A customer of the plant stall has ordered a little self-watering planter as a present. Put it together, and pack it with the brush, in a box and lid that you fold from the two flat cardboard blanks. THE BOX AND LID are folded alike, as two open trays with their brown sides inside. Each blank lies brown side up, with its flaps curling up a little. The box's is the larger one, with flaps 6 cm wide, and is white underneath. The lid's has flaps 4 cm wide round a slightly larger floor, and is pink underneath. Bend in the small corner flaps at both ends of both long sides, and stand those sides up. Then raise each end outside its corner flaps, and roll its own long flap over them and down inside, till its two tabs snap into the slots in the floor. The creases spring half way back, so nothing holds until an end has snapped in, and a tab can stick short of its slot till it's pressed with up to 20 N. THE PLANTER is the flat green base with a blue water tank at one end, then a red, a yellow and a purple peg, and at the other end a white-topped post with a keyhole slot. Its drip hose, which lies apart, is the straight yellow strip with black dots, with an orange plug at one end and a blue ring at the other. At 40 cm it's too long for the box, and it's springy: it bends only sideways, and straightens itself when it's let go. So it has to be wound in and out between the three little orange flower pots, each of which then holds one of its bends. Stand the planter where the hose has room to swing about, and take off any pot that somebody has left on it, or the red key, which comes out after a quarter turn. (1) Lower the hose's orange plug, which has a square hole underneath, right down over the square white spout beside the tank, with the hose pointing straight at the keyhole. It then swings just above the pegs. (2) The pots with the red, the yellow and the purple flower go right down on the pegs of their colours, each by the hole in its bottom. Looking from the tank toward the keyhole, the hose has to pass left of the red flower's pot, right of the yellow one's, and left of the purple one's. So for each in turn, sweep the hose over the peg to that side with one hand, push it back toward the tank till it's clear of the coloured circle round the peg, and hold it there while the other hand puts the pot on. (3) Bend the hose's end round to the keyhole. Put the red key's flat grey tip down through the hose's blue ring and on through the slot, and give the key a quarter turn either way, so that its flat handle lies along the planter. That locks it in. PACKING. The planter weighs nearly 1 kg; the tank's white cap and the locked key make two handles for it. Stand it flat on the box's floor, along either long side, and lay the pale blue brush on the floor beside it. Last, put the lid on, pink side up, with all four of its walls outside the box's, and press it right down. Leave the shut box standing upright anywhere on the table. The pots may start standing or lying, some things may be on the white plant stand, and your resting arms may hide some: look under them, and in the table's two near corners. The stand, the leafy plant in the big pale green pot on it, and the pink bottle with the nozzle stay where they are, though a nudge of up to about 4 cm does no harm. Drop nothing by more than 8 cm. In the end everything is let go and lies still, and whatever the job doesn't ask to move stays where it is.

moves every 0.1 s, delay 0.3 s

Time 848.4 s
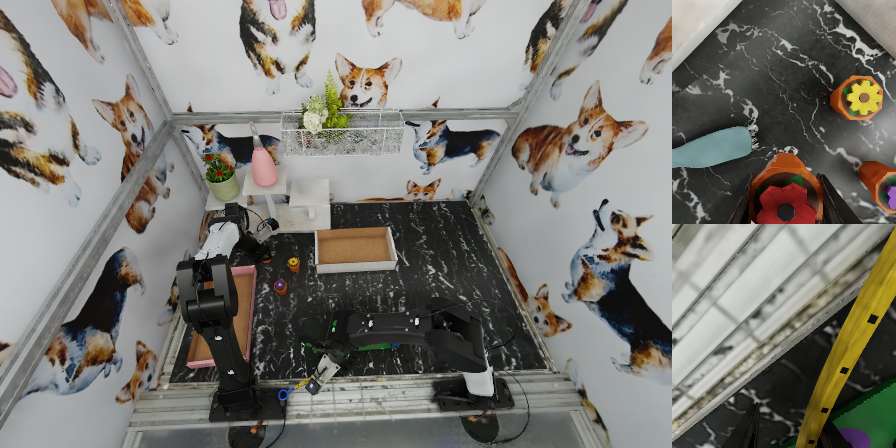C549 R503720306497600494422502562036 L439703391530591529572498431041

R503491500
R503491500
R503491500
R503494500
R503498499
R504501499
R504501499
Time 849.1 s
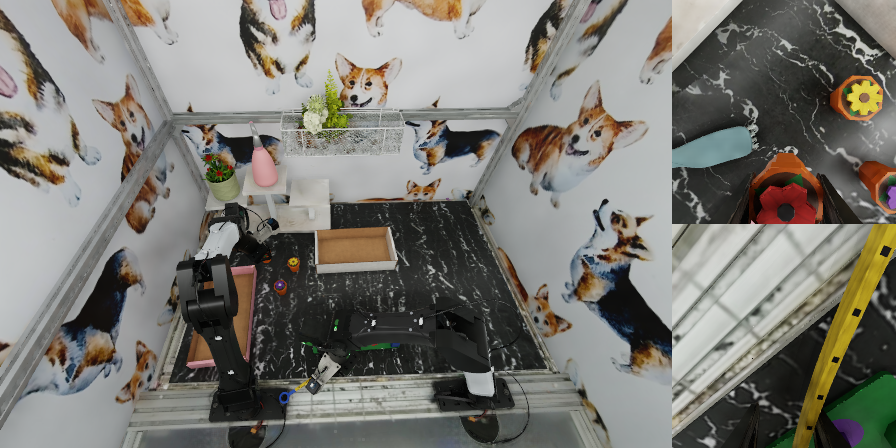C549 R503718306495600495421499562036 L439703391530591529572498431041

R504501499
R504501499
R504501499
R504501499
R504501499
R503501499
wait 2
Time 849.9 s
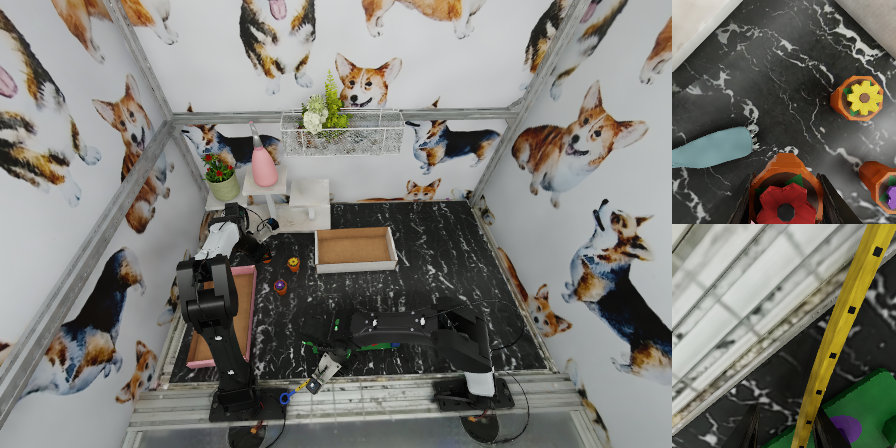C549 R503718306495600495421499562036 L439703391530591529572498431041

hold
R500499500499500500464 L500484500
R500498500499500500464 L501468500
R516498493500492500485 L517465488500503500490
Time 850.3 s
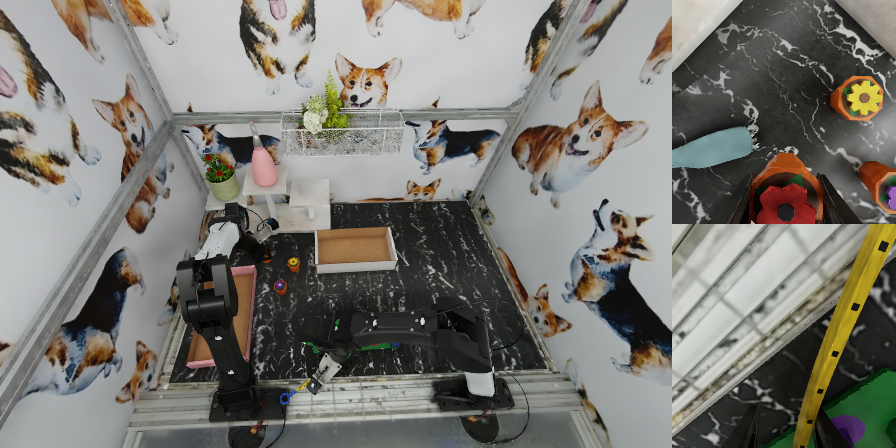C549 R504718306496600495421500562036 L439703391530591529572498431041

R531498486500485501500 L533468476501505500490
R544498480499478501500 L549483461500508500490
R545498479499476501500 L556497453497508500490
R543499481500475501496 L554506455497506500490
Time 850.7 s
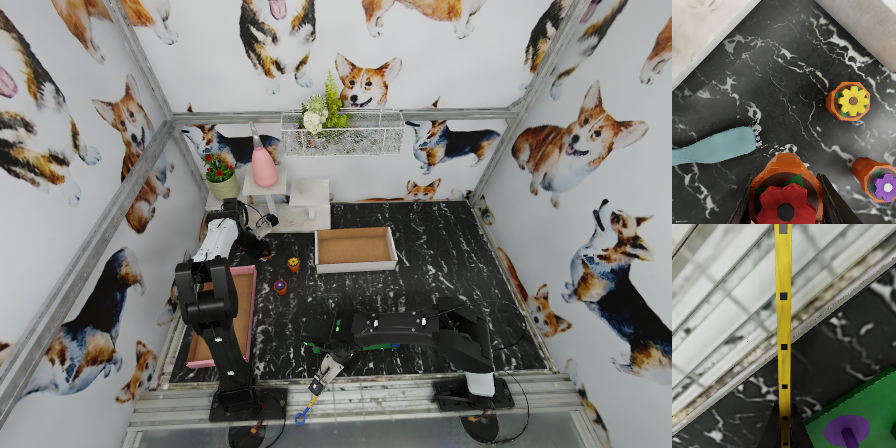C549 R506718305497600494419501559006 L441697391530591530571500430041

R543500481501474501496 L551507460498505501490
R545500486501476501496 L549505464500504501490
R547501490501478501496 L549503466501503501490
R548501498501483501496 L549503467501503502490
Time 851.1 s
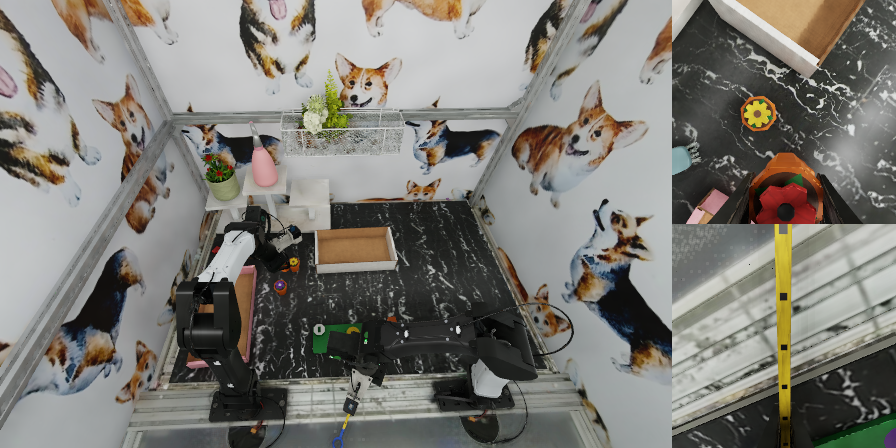C549 R523717297499600493408501538006 L462694375535591524561497421041

R548502503500486501496 L549504467501502502490
R549502507500488500496 L549505467501502502490
R551502509500490499496 L548505467501501502490
R553502507500489498496 L548505468502501502490
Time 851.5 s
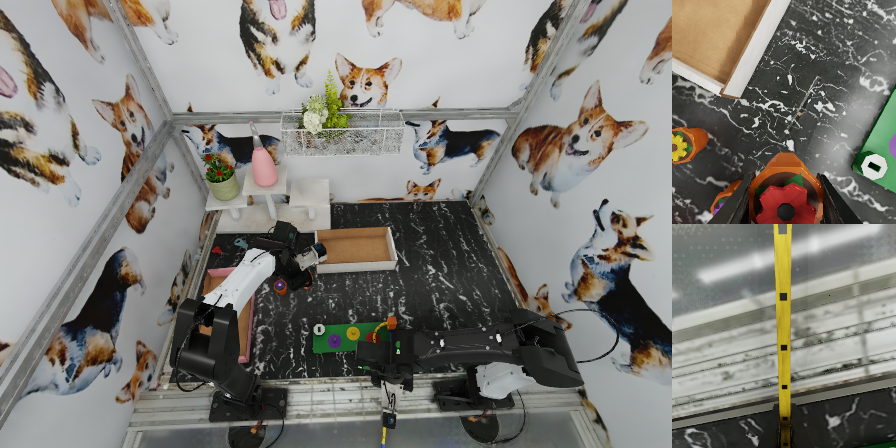C549 R540717293499600492401500517006 L481695361538591519551497414041

R554502506500489498496 L549504469502500502490
R538502504500491498496 L549504469502500502490
R521501502500494497496 L550504470502499501490
R507500502500496497496 L550505471502499501490
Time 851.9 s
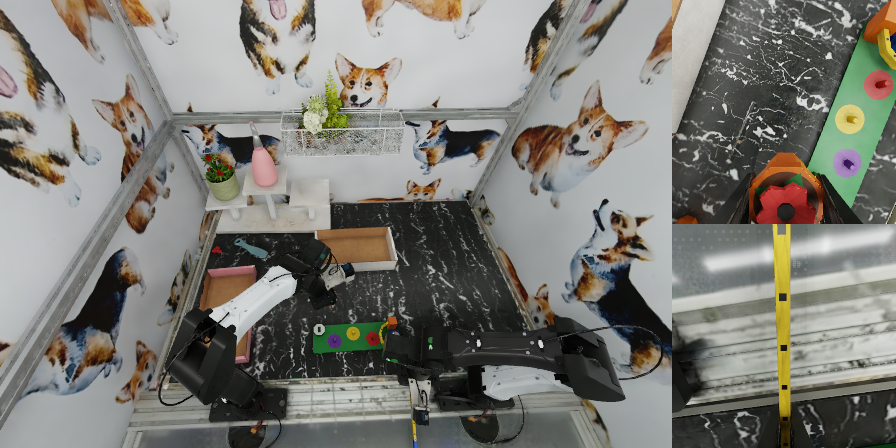C549 R556717296497600493400498507006 L500696346539591515541497409041

R503500502500499497496 L552507472502499501490
R503500502499500497496 L546514480502499502490
R503500502499501497496 L542516488503498501490
R503500501499501497496 L528520500504496500490
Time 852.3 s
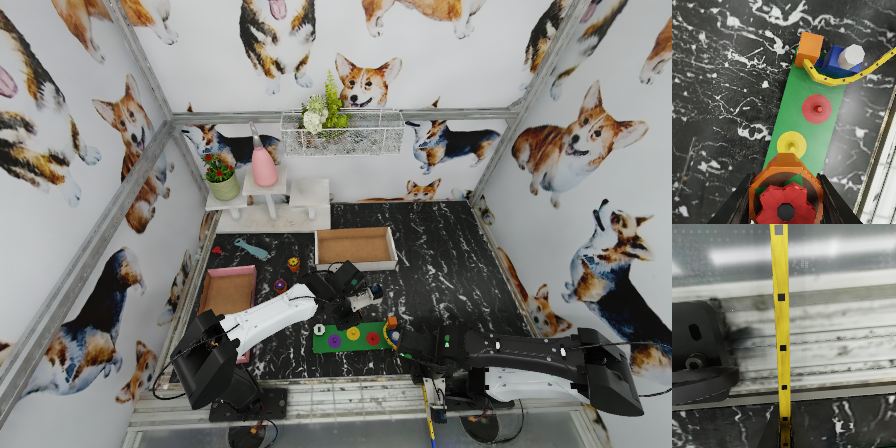C549 R562718297497600493400497501006 L517697331541591511532497405041

R503500501499501497496 L517522509504494499490
R503500501499502497496 L510516513504494499490
R503500501499502497496 L504513512503494501490
R503500501499502497496 L503510510503495502490
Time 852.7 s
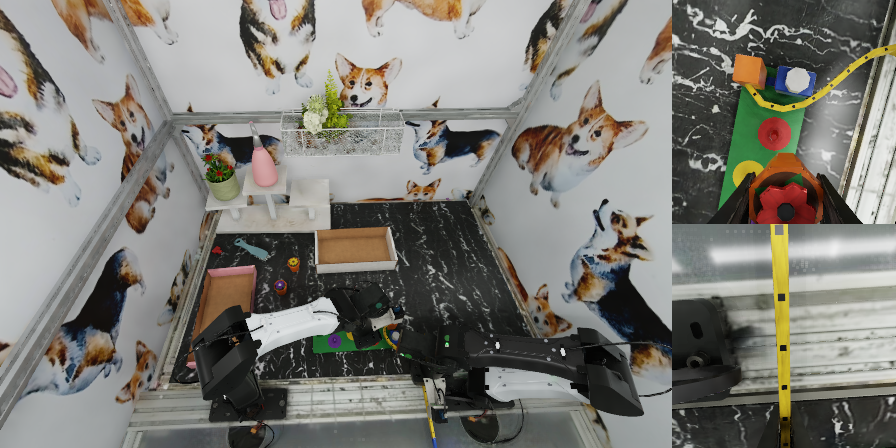C549 R562718297498600493400497500006 L529702323540591508528497404041

R503500501499502497496 L502508509503496502490
R502500501499502497496 L501509508502496502490
R503500501499502497496 L500509508502496502490
R503500501499502497496 L500509508502496502490
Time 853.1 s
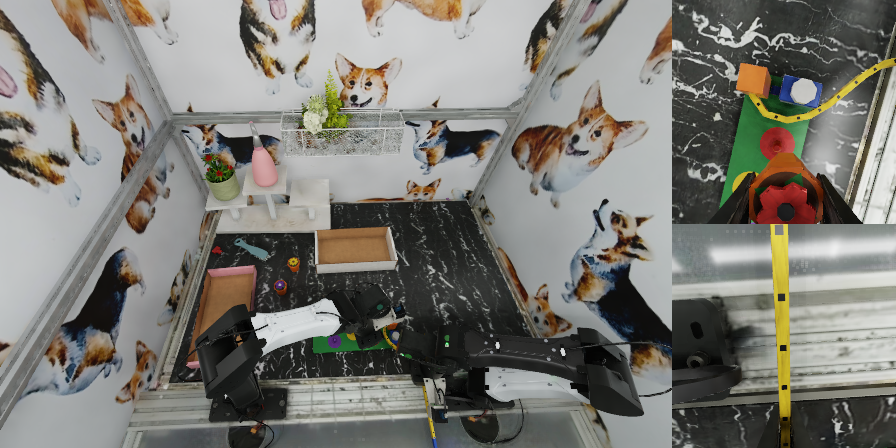C549 R562718297498600493400497499006 L530703324541590510530497405041

R503500501499502497496 L500509507502497503490
R502500501499502497496 L500509507502497503490
R502500501499502497496 L500508507502497503490
R502500500499502498496 L500508508502497503490
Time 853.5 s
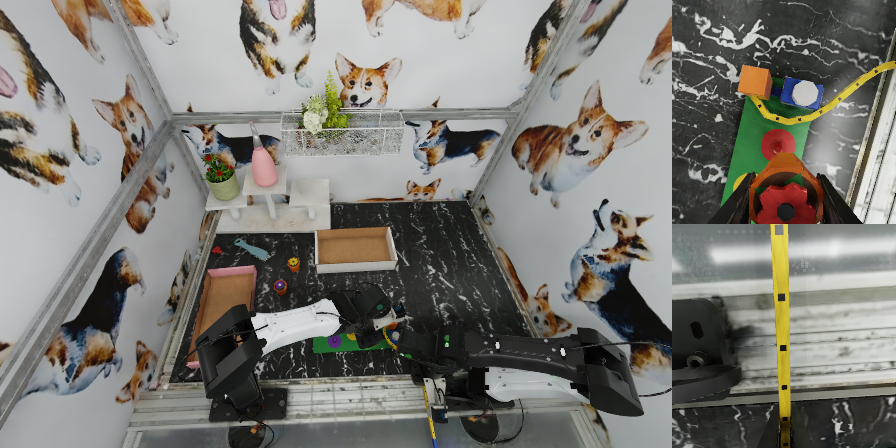C549 R562718297498600493400498499006 L530704324542590511530498405041

R502500500 L500508508502497503490
R502500500 L500508508502497503490
R502500500 L500508507502497503490
R502500500 L500508507502497503490
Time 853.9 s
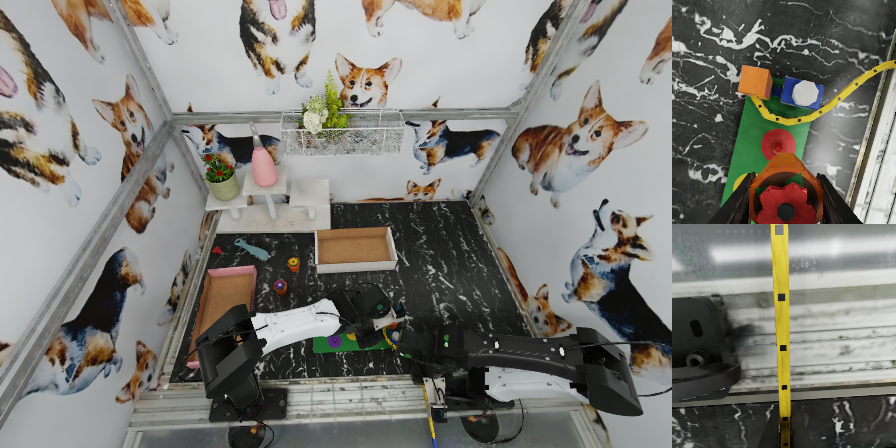C549 R562718297498600493400498500006 L530704324542590511530498405041

R502500500 L501507506502497502490
R502500499 L501504506501497501490
R502500499 L501504506501497501490
R502500499 L501504505
R503500499 L501504505
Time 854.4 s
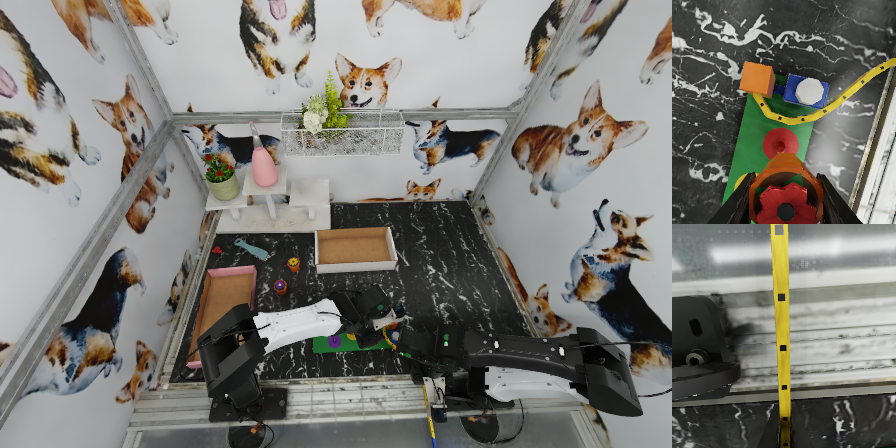C549 R562718297498600493400498500006 L530705325540591512531499405041

R502500498 L501504505
R503500498 L501504505
R502500498 L502504505
R502500498 L502504505
R502500498 L502503504
R502500498 L502501504
R502500498 L502501504
R503500499 L502501504
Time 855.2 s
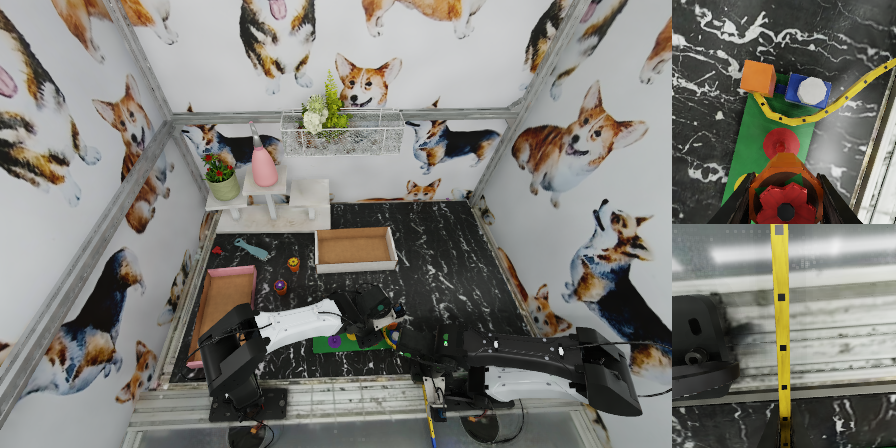C549 R562718297498600493400498501006 L530705325540591512531498405041

R503500499 L504504505
R503500499 L506507506
R503500498 L507509505
R503500498 L508508505
R503500498 L508507505
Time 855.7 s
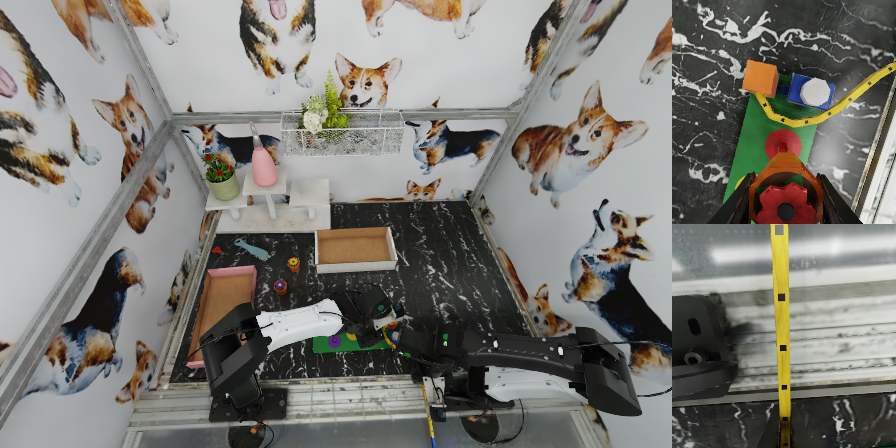C549 R562718297498600493400498501006 L530706326539591512532499405041

R503500498 L507508505
R503500498 L505510504
R503500499 L503512502
R502500499 L500515501
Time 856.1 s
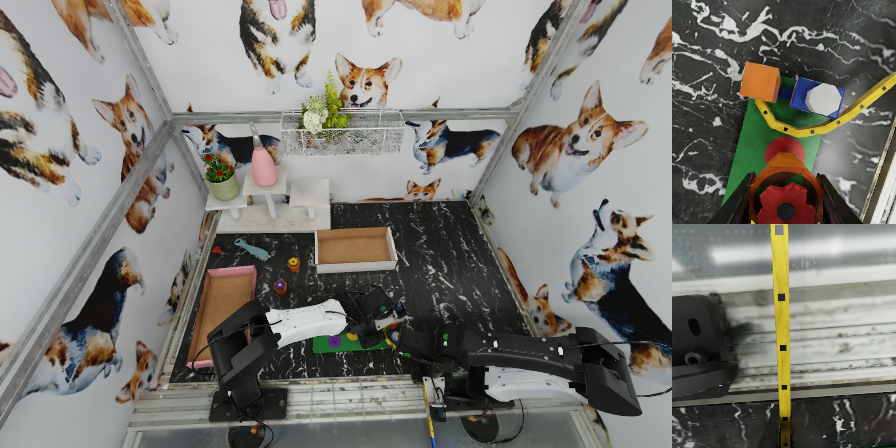C549 R562718297498600493400498501006 L531710327539591512533499405041

R502500499 L497518499
R502500498 L492520497499500504490
R502500499 L486525494497500507490
R502500499 L480530491496500510490
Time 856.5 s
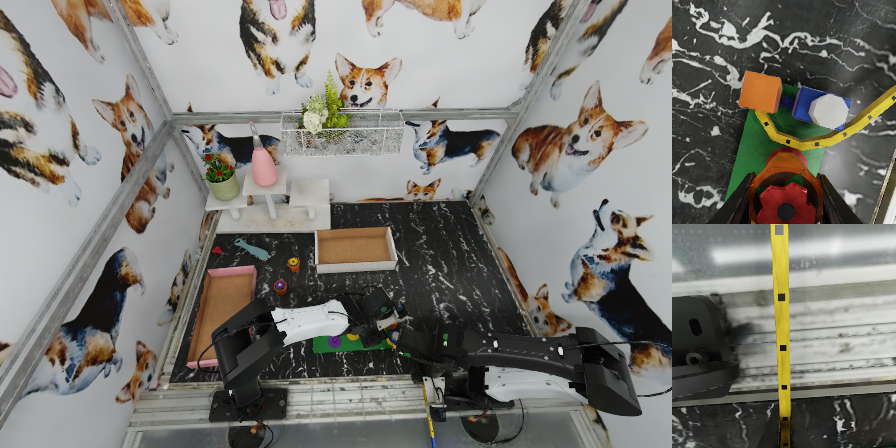C549 R562718297499600493400499501006 L533711328541590514533500406041

R502500499 L476534489495500512490
R502500499 L476534489495500511490
R502500499 L476534489495500512490
R502500499 L477534489495500512490
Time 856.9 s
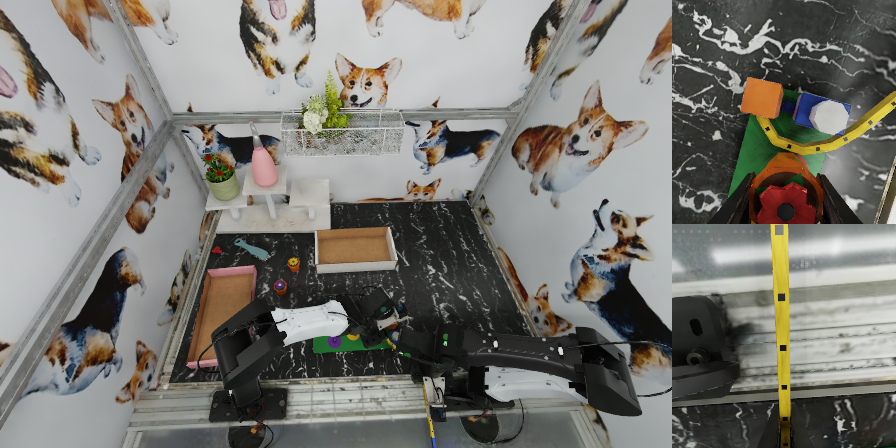C549 R562718297499600493400499501006 L534711328542590514533500406041

R502500499 L477534489494500512490
L477534489494500512490
L477534489494500512490
L477534488494500512490
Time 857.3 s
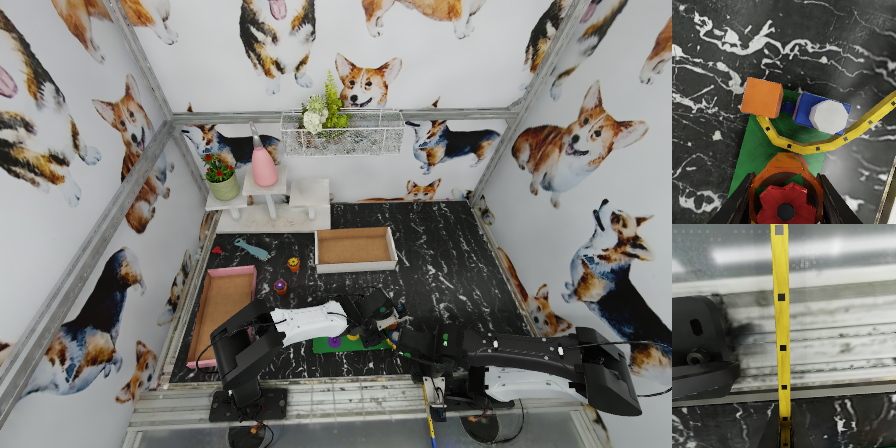C549 R562718297499600493400499502006 L534711328542589515533500406041

L477534489494500512490
L477534489494500512490
L480525491495500511490
L484516492495500511490
L488507494496500510490
L492498496496500509490
L495490498497500507490
L500481501499500504490
L499482500
L495487497
L490493494
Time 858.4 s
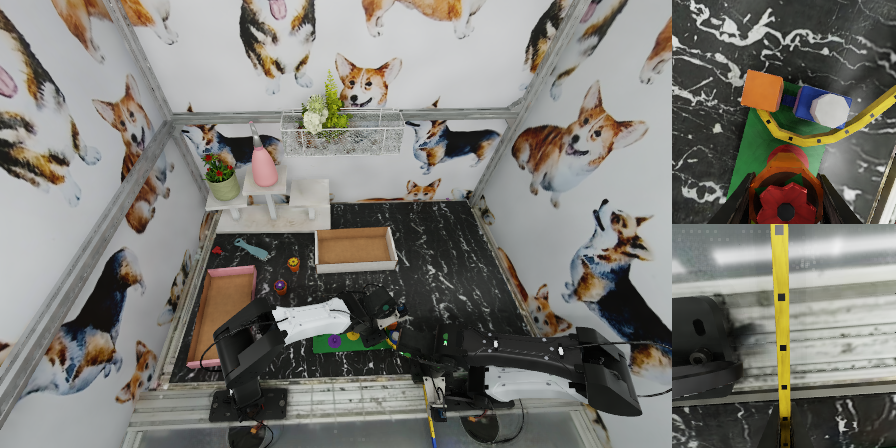C549 R563718297499600493400499502006 L533710328538592513533499406041

L489493494
L492492496
L493494496
L494499497
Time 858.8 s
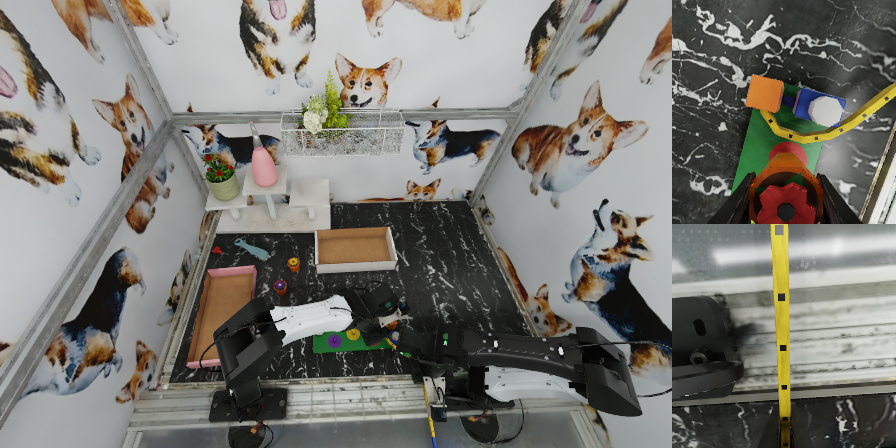C549 R563718297499600493400499501006 L533708328536592512533500406041

L494504497
L495507497
L497508498
L498509499
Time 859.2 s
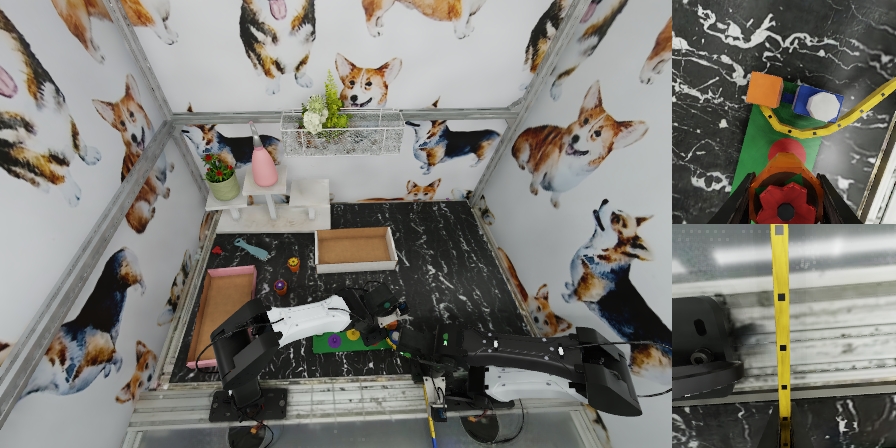C549 R563718297499600493400499501006 L532707327536592512533500406041

L499511500
L499514500
L500516500
L497519499499500502490
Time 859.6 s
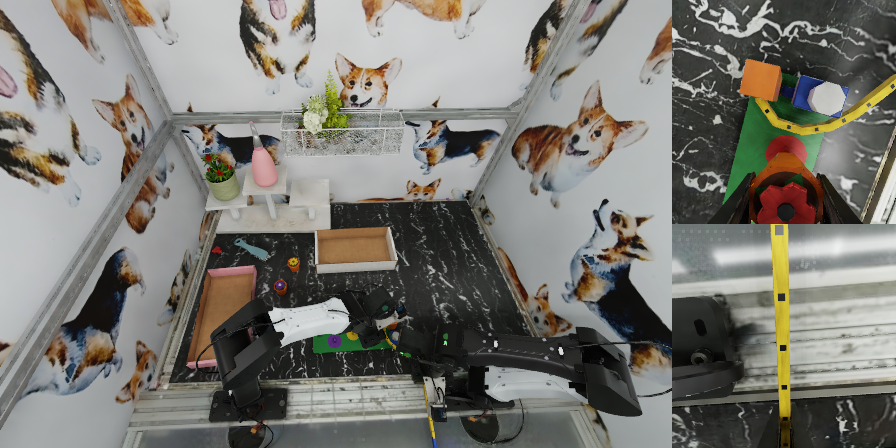C549 R563718297499600493400499501006 L531710327536593512533500406041

L494521497498500504490
L488523495497500507490
L485524493497500509490
L485519493497500508490
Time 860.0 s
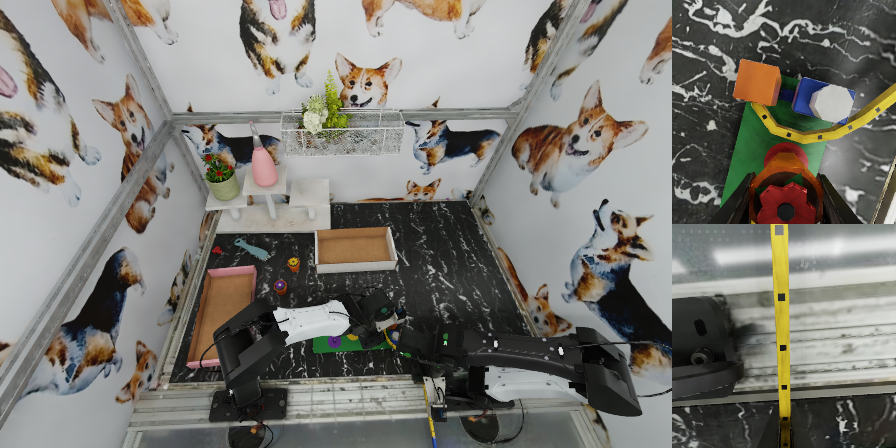C549 R563718297499600493400499501006 L532713327537592512533500406041

L485518493497500508490
L485518493497500508490
L485518493497500508490
L485518493497500508490
L485518493497500508490
L485518493497500508490
L485518493497500508490
R500500500500500500514 L489514495498500506515
R500500500500500500510 L493510497498500504515
R499500500500500500507 L497506499499500502514
R494500503 L501499501501500499500
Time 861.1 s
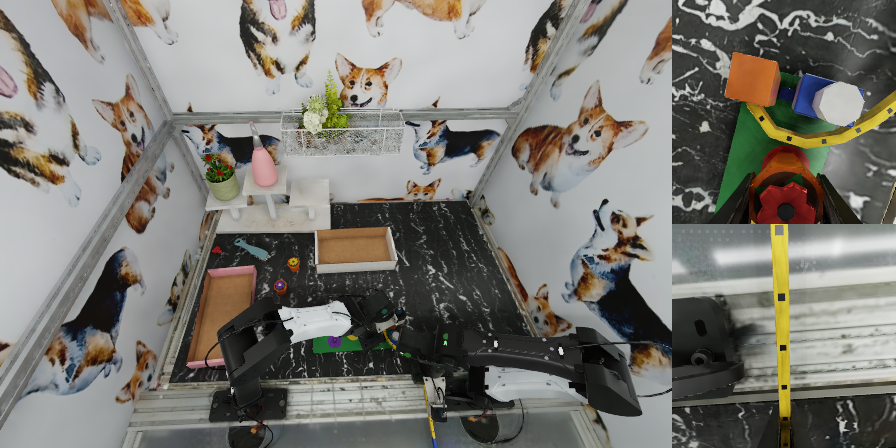C549 R563718297500600492400500501007 L532715327536592512533499406041

R492500504502500503500 L498485500
R492500505503500503500 L494472499
R492500505503499503500 L480465509500498501500
R492500505503500503500 L470460520499496502500
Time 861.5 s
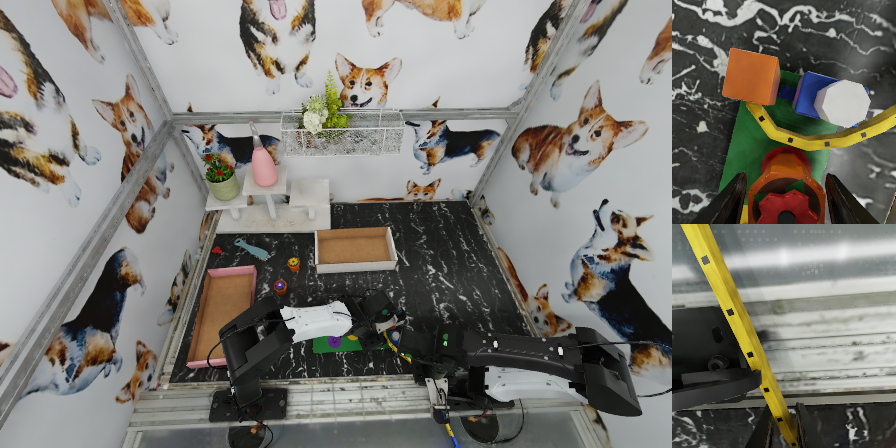C549 R565718296502600490400502501016 L532716327536593512533499406055

R475500505503507503500 L457470536498493504500
R457499506503514502500 L447482542496492506500
R439497508503520504500 L442490543495493508500
R427496510505524507500 L444491541494494508500
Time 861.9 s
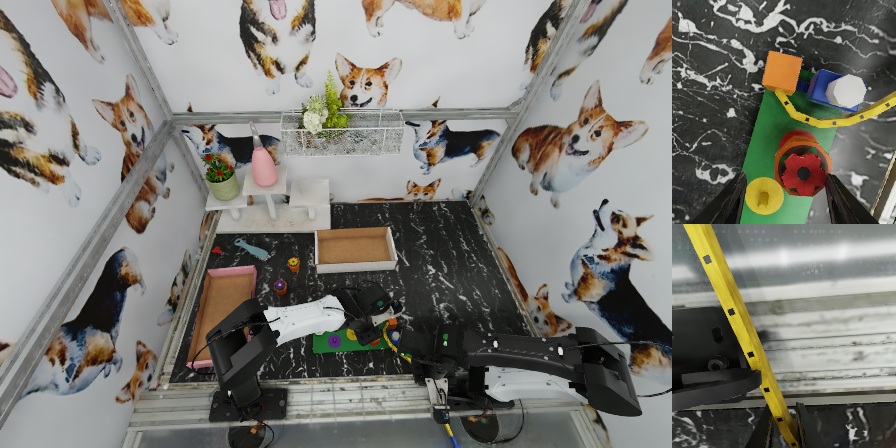C549 R565718296503599490400503502016 L527708331536592514537500407055

R422495510506526510500 L448490540495495507500
R420495510506527511500 L448493540494496507500
R418495511507528511500 L447498538492496508500
R417495512507528511500 L446499538491496508500
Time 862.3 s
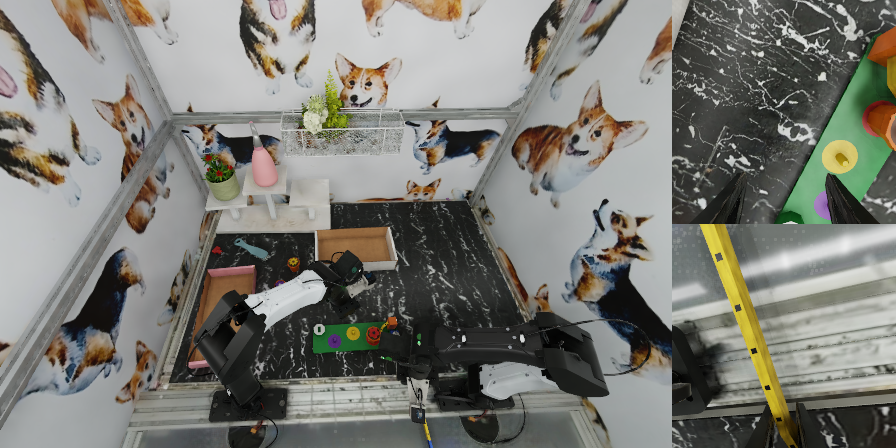C549 R554719295509599488402511518016 L509704348528595516550500413055

R418495513507528511500 L447497538492496507500
R421496513507528510500 L448496537492495507500
R424496516506532510500 L447496536491495507500
R425496519504535511500 L447497536491495507500
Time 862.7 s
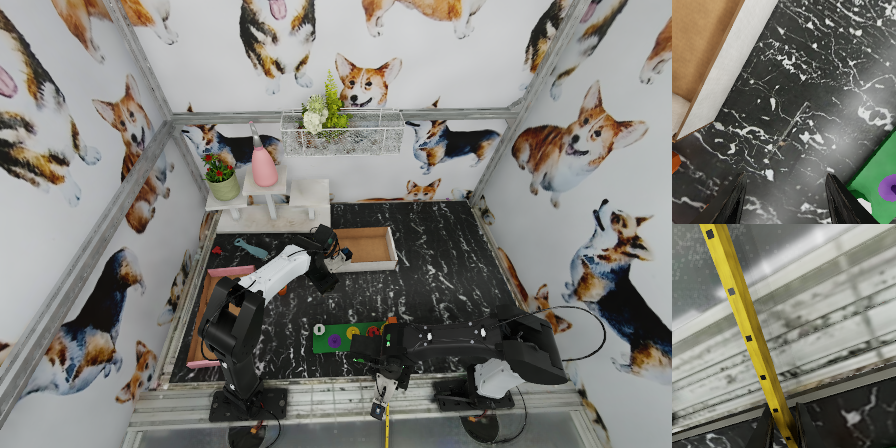C549 R536718295506599488410510542016 L491702365520597516559501420055

R426496522503538512500 L445500536491494508500
R426495524503540513500 L445501534490494508500
R426495526503541514500 L460513520491496506500
R425495526502542514500 L474525507491499505500
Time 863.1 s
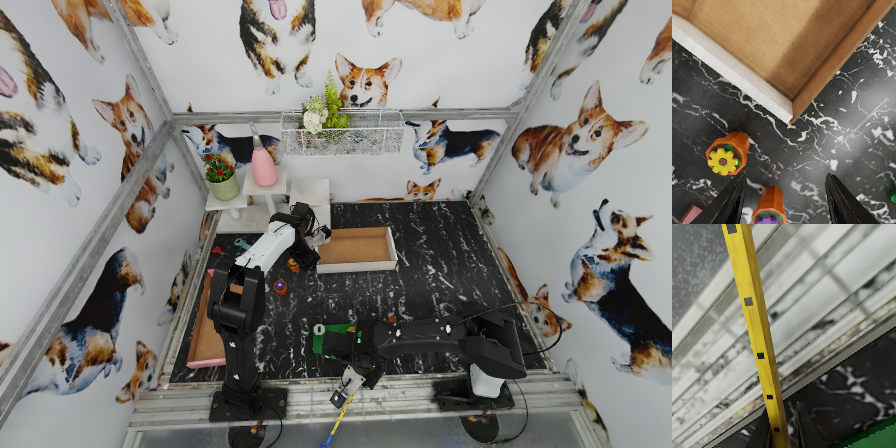C549 R518719298501599490426508567016 L475700383514598515567502426055

R426495529502542514500 L488523492492501503500
R426494532502543513500 L496515490493502502500
R434494540504544512500 L498508491495502501500
R441493547505546510500 L499506491496502501500
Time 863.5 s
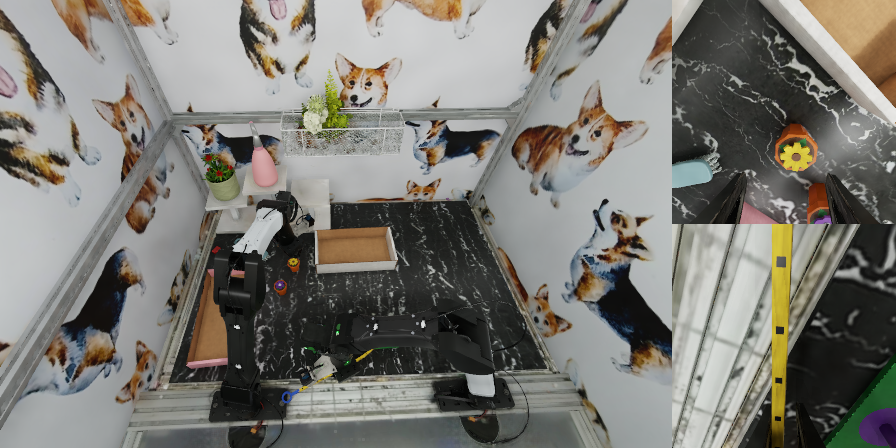C549 R502719303494599491456506590016 L462703393509599512573502431055

R451494551506544508500 L498506492496502501500
R456494552506543506500 L498506492496502501500
R465494554506542505500 L498506491496502501500
R472494556506543505500 L499506491496502501500
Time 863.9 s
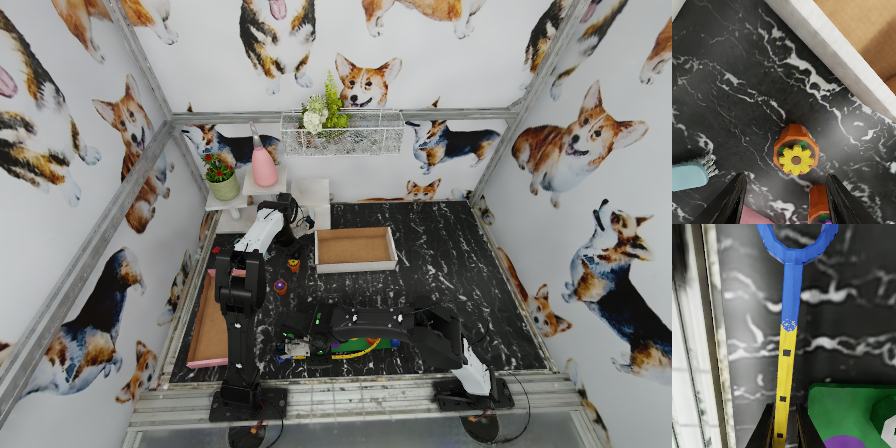C549 R486719312487599495496505600016 L462704392508599511572502431055

R486493559507542505500 L499506491496502501500
R496492562507542505500 L499506491496502501500
R507492559507541504500 L498506491496501501500
R512492557508540505500 L499504493496501501500
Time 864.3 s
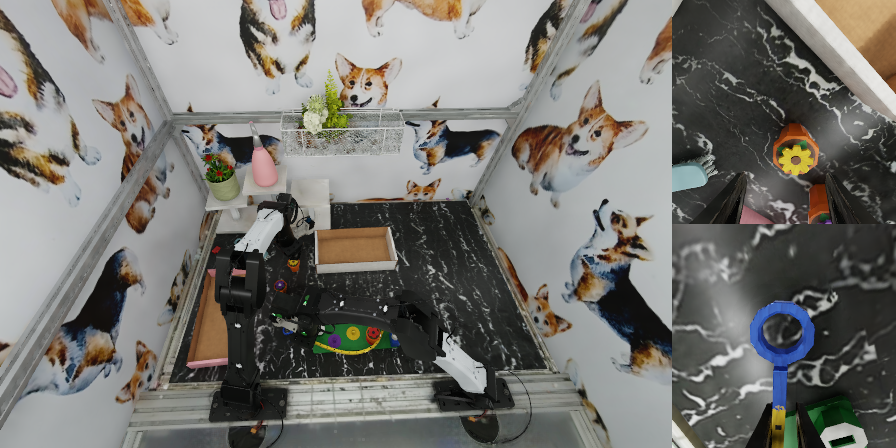C549 R478719326487599501536504593016 L462704392508599511572502431055

R521494549508538505500 L499503494497501501500
R528494543509536505500 L499503494497501501500
R531488539510536506500 L499503494497501501500
R526478541513536509500 L499503494497501500500
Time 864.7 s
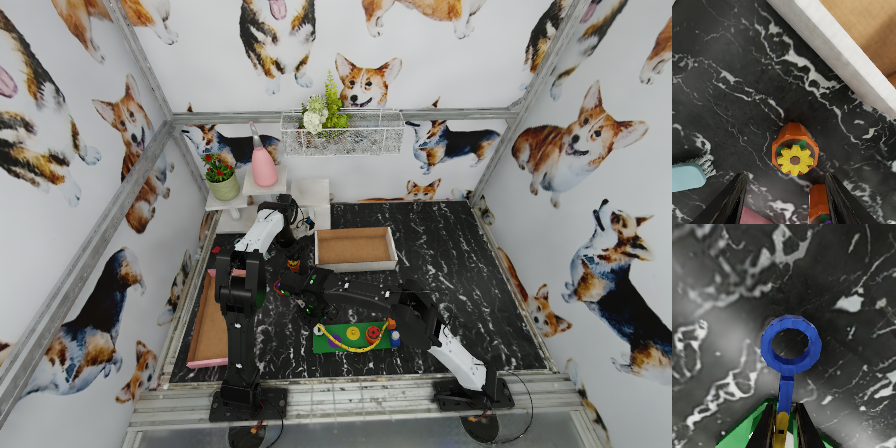C549 R486719341493600506570501571016 L462705392508599510572501430055

R524476542515540510500 L499503494497501500500
R527480541515543509500 L499503494497501500500
R530484540515545507500 L500503494497501500500
R532485539515546507500 L500503494497501500500
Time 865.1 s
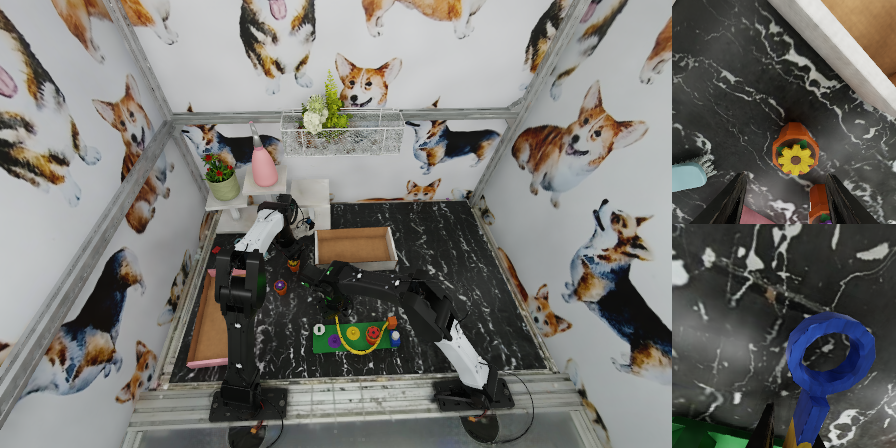C549 R502722347502600506591496542016 L461705392508599510572502430055

R533486540515547506500 L500503494497500500500
R535486540515547505500 L500503494497500500500
R518486535515534505500 L500503494497500500500
R504486528515520505500 L499503494497500500500
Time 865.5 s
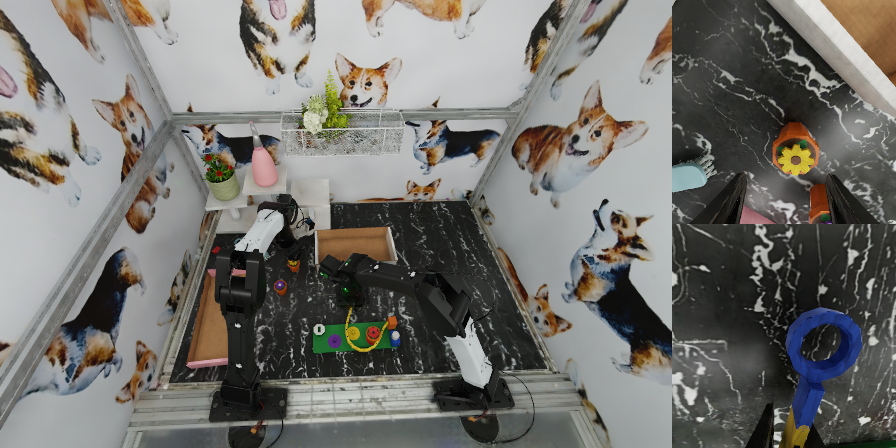C549 R518721353507600507600493500016 L461705392508599510571502430055

R492486523514509505500 L499503494497500500500
R488486519513504505500 L500503495497500500500
R487485520513502505500 L500503495
R487485520513501505500 L500503495
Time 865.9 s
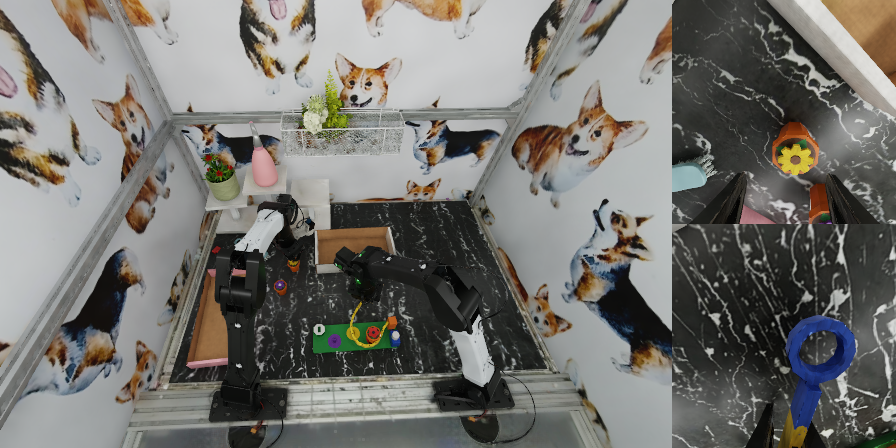C549 R528722359511599506594491467016 L461705392507599510571502430055

R487485520513500504500 L500503496
R487485520513500504500 L500502496
R487485520513500504500 L500502496
R487485520513500504500 L500502496
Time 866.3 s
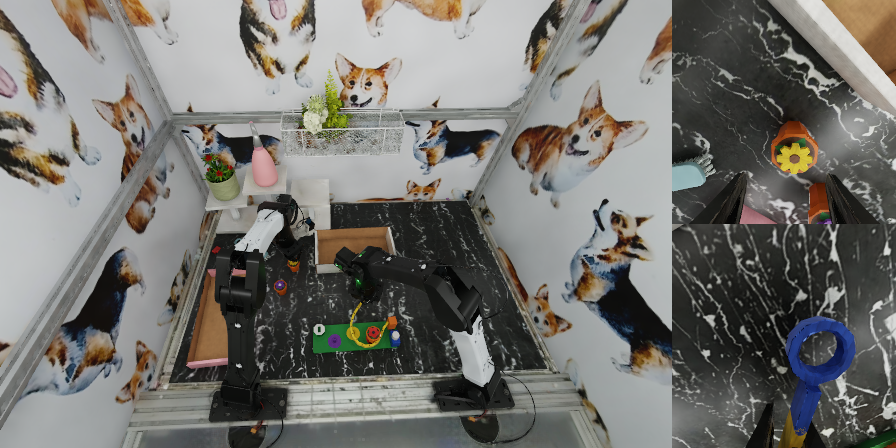C549 R528722358511599506593492465016 L461705391507599509571501430055

R487485520513500504500 L500503496
R487485520513500504500 L500502496
R487486518512500505500 L500502497
R489488515510500504500 L500503496
R492493511506500503500 L500502497
R495497508504500502500 L500502497
R495498506503500502500 L500502496
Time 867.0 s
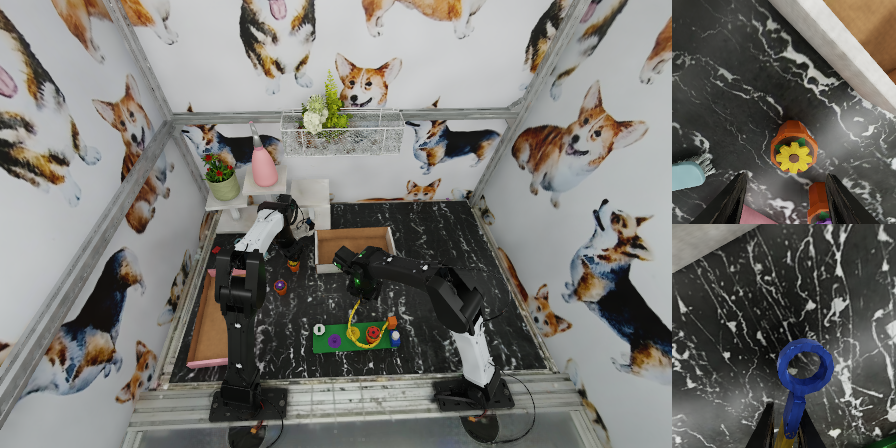C549 R526719361510599513593496464016 L461705391507599509571501430055

R496498506 L501502496
R496499505 L501502497
R496499505 L500502497
R497499505 L500502497
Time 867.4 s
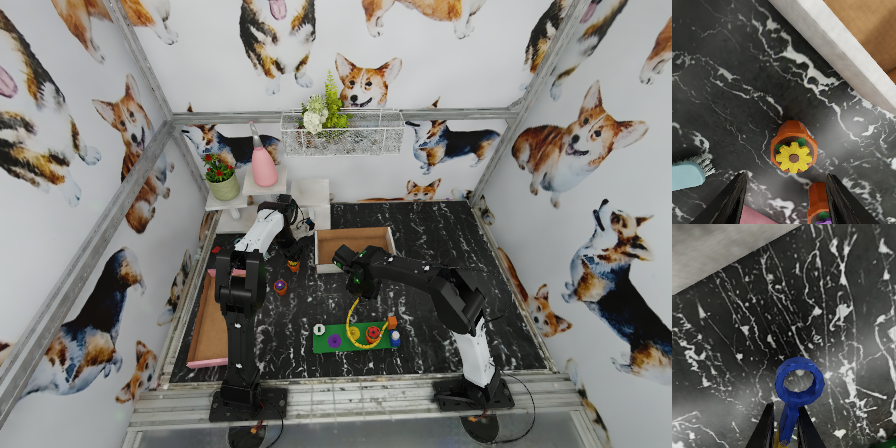C549 R526718362508598516593498464016 L461705391507599509571501430055

R497499504 L500502497
R497499504 L500502497
R497499504 L500502497
R497499504 L500502497
R497499504 L501502498
R498499504 L501502498
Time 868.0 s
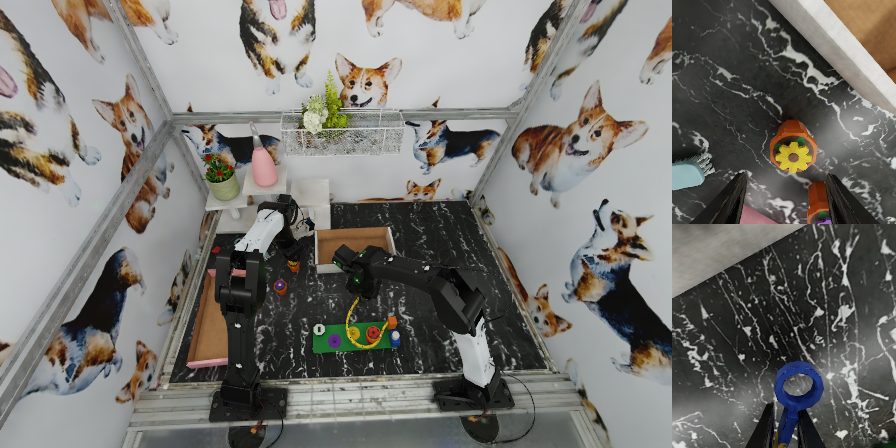C549 R525718362508598516593498464016 L461705391507599509571501430055

R498499503 L501502498
R499499502 L500502498
L500502498
R514499502500506500500 L500502498499500500515
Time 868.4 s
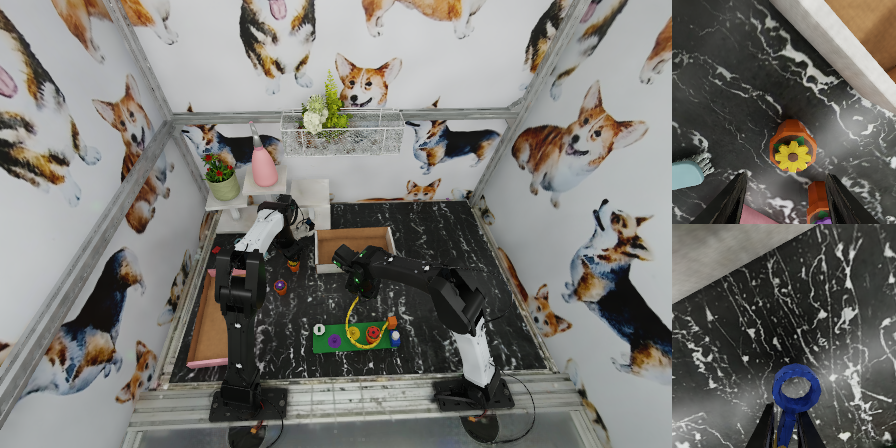C549 R525718363507598517593499464016 L461705391507599509571501430055

R529499503500512500500 L501502499499500500515
R542500503500518500500 L501508497499501500508
R548500505500521500500 L502515496
R548501506500521500500 L502520496
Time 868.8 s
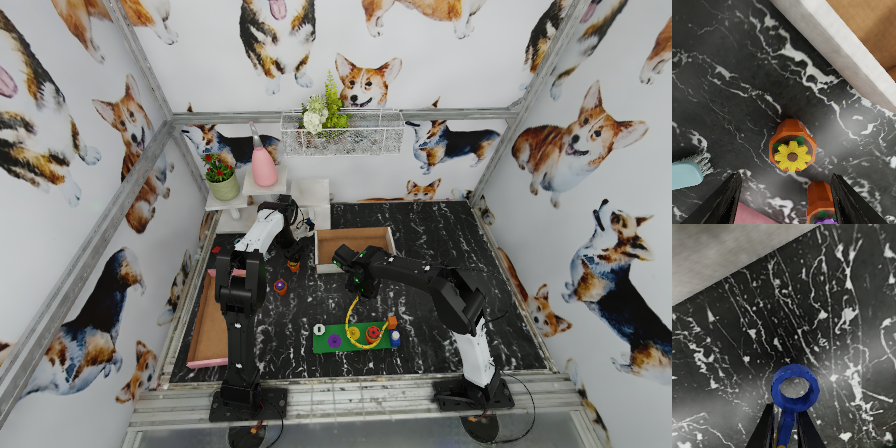C549 R526718363507598517593500463016 L461705391507599508571501430065

R546502505500520500500 L502519499
R546503504500520500500 L503516504
R546503503500520500500 L503516505
R546503503500520499500 L503518505
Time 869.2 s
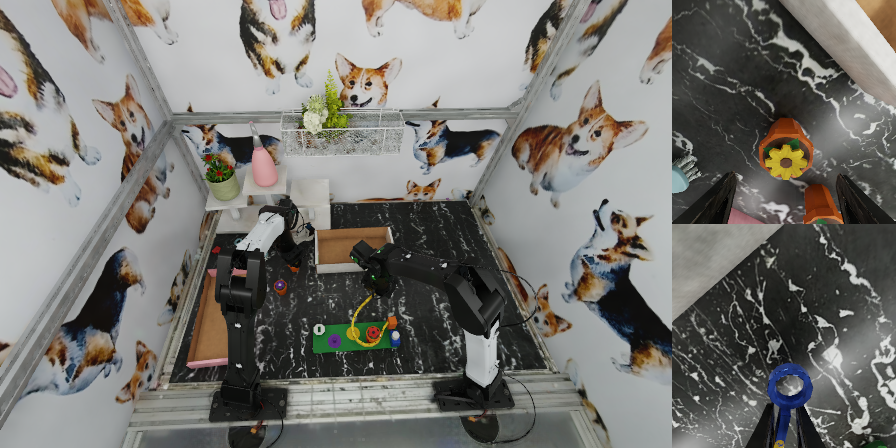C549 R540717364511598515583500445016 L461710389507600505571499430069

R546503503500519499500 L502519504
R532504502500513499500 L502514503
R519503500500507499500 L502508503
R507503500500503499500 L502503503
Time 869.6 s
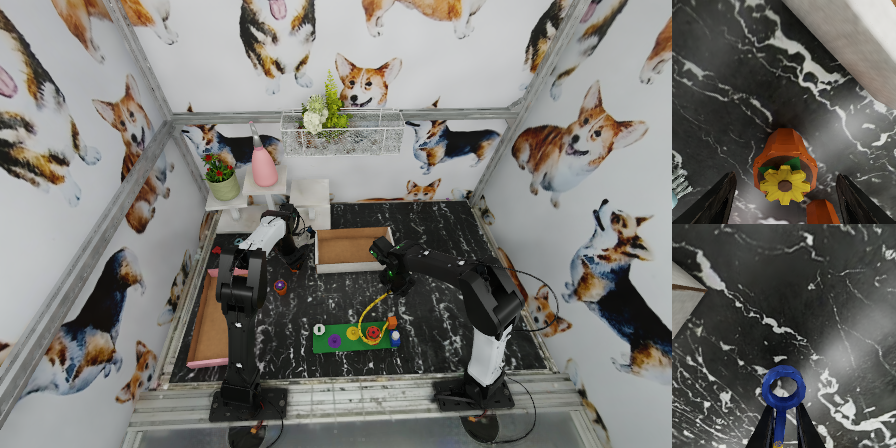C549 R554717366513598513570500429016 L462714389507600506571499429069

R504503500 L501502503
R504503500 L501502502
R504503499
R504503499
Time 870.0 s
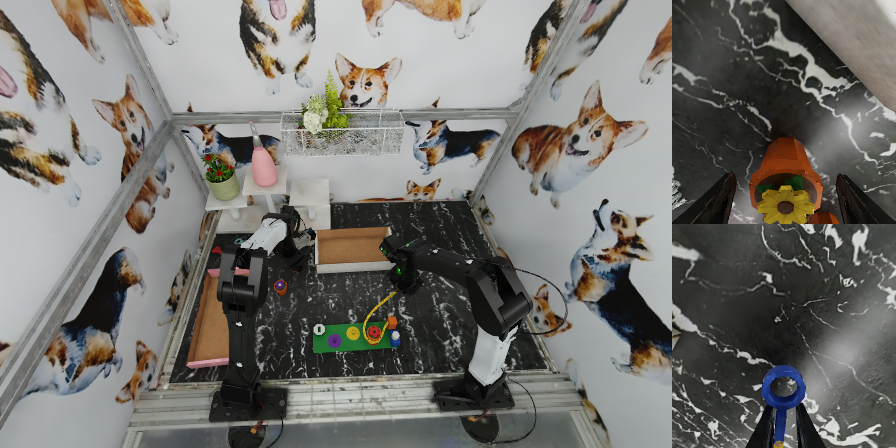C549 R560717366514598512564500423016 L462717389507600507571500429069

R504503500
R504503500
R505503499
R504503499
R504503499
R504503499
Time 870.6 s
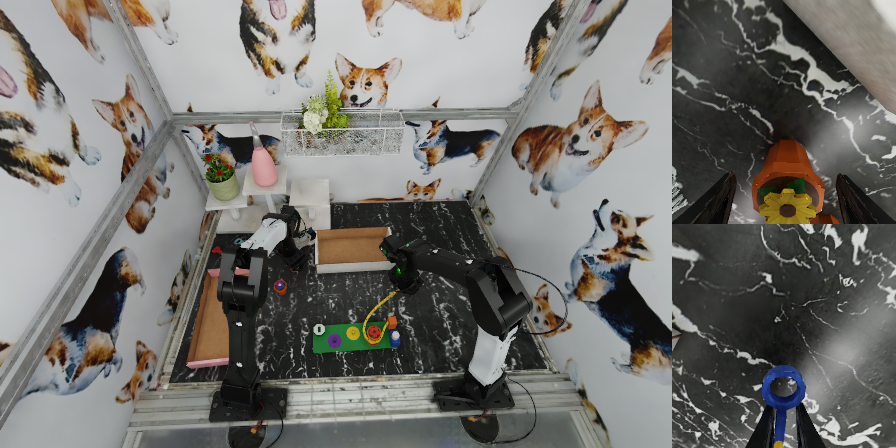C549 R560717366514598512564500423015 L462717390507599507571500429069

R504503499
R504503499
R504503499
R504503499
R503502499
R502502499
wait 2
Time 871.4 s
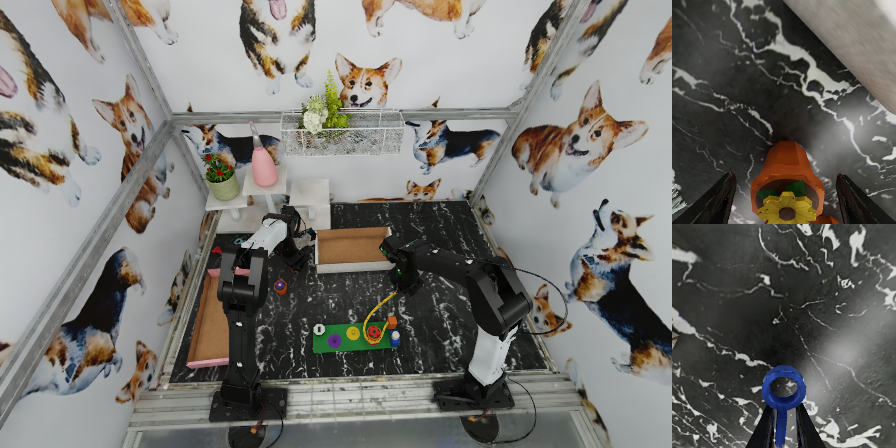C549 R560718366515598512563500423015 L462717390507599507571500429069

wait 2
L500500500500501500460
L500500500500501500460
L500500500500501500460
L500500500500501500460
L500500499500500500460
